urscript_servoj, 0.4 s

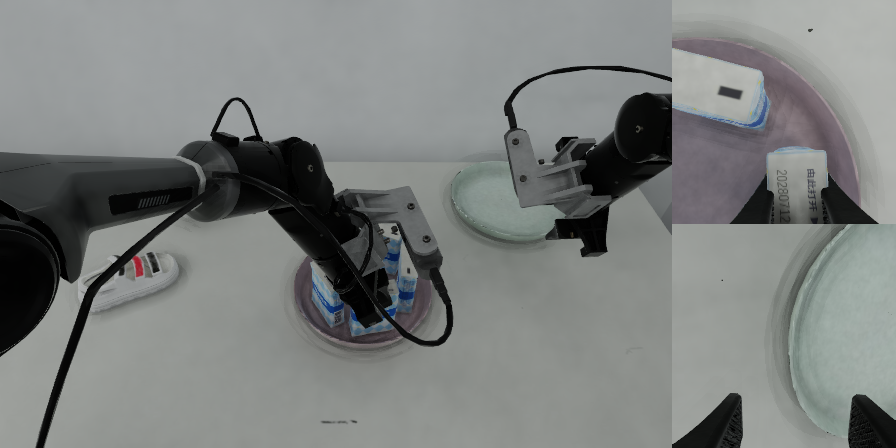R joints 3 111 -80 2 38 -91, 469 -258 93, 43 3 -90, 90 5 43, 46. L joints -34 119 -85 -28 44 64, 359 -23 71, 9 -45 -89, -98 -20 1, 16. Camera 15 26 527, 71 0 -70, 0 -100 0
servoj([0.0440, 1.9437, -1.3979, 0.0343, 0.6583, -1.5948]) # right
rq_move(129) # right
servoj([-0.5976, 2.0770, -1.4810, -0.4835, 0.7707, 1.1165]) # left
rq_move(212) # left

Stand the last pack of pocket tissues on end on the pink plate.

rq_move(131) # right
servoj([-0.5976, 2.0770, -1.4759, -0.4889, 0.7623, 1.1241]) # left
rq_move(106) # left
